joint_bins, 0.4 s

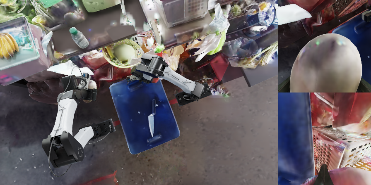R joints 45 157 59 36 13 -51, 308 -58 -331, 47 16 -87, 88 0 48, 0. L joints -5 76 37 -38 6 24, 236 271 -56, 22 -13 -97, -50 -87 0, 89. Camera 4 -1 867, 13 -1 -99, -35 -94 -4

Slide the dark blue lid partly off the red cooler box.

124 143 141 126 120 127 0 128 128 128 128 128 128 193
